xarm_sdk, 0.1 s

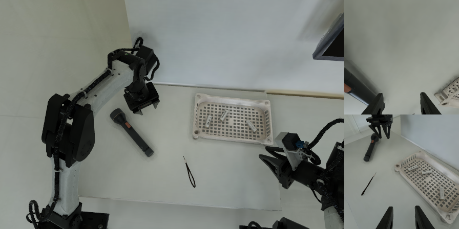R 210 -236 197, 56 68 -48, 76 -65 -1, 28. L 384 121 79, -2 -19 -98, 49 -86 16, 47. Camera -45 18 874, 46 2 -89, 8 -100 2
right.set_servo_cartesian([209.7, -236.5, 197.0, -178.4, -61.5, 48.3])
right.set_gripper_position(253)
left.set_servo_cartesian([383.6, 121.1, 79.1, 170.9, 6.7, 28.9])
left.set_gripper_position(425)

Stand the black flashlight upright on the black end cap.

right.set_servo_cartesian([209.7, -236.5, 197.1, -178.2, -61.5, 48.2])
right.set_gripper_position(250)
left.set_servo_cartesian([356.9, 155.1, 76.8, 175.6, 16.1, 35.5])
left.set_gripper_position(480)
